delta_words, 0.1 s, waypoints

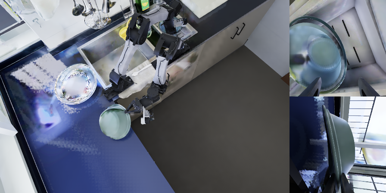R -156 912 278, -88 9 -46, -7 -100 -6, 11. L 123 969 882, 19 94 28, 17 25 -95, 63. Camera 1006, -6 93 37, 100 6 0

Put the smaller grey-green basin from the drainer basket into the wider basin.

R down 1 tipaway 0 close 11 L right 5 away 1 tipaway 1 open 1
